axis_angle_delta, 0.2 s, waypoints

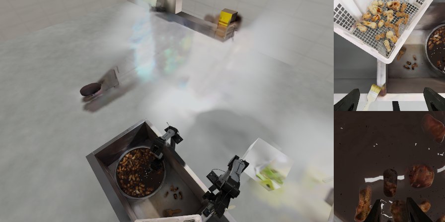R 328 -205 -230, 33 -2 -94, 1 -100 3, 38. L 275 345 312, 49 -1 -87, 1 -100 2, 92. Camera 532 257 1447, -37 -47 -80, -78 62 0

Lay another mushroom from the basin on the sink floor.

right position: 0.1 0.4 -0.2; rotation: 0.85 0.45 0.27 1.7; gripper: 3.9
left position: 0.0 0.0 0.0; rotation: 0.22 -0.69 -0.69 0.1
